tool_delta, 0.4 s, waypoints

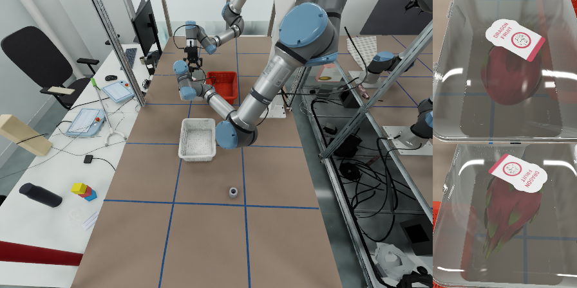R -189 811 1263, -1 90 -44, -100 0 3, 70. L -192 808 1010, 1 89 45, 100 0 -2, 1. Camera 1022, -2 81 58, 100 2 0

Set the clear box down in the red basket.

R488468492500501499499 L518530508500501501499
